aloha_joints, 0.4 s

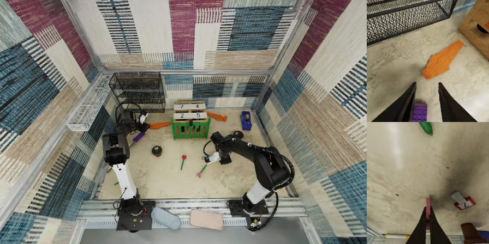R joints 26 96 59 -54 9 -73, 257 -209 34, 4 -15 -99, 99 15 2, 5. L joints 11 122 87 -17 29 31, 536 326 63, 60 -37 -71, -50 -86 2, 41. Camera -124 30 897, 64 1 -77, -1 -100 -2
[0.185, 2.137, 1.521, -0.305, 0.511, 0.538, 0.44, 0.454, 1.669, 1.022, -0.942, 0.160, -1.269, 0.06]

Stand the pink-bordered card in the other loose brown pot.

[0.185, 2.137, 1.521, -0.305, 0.511, 0.538, 0.45, 0.407, 1.465, 0.953, -0.836, 0.164, -1.071, 0.00]
